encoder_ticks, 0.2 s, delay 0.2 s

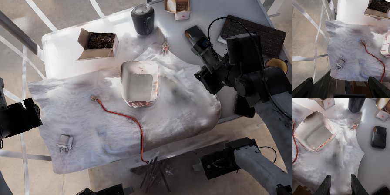R joints -3 59 57 -53 -18 -22, 266 -211 217, 57 28 -77, 43 -90 -2, 34. L joints 14 76 98 -85 5 11, 268 300 318, 47 3 -88, 2 -100 -2, 92. Camera 22 0 859, 33 -4 -94, -30 -95 -7
2017,2714,2700,1442,1847,1799,34,2203,2912,3168,1082,2104,2178,92

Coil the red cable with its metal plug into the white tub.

2015,2707,2685,1442,1834,1781,34,2203,2912,3168,1082,2104,2178,92
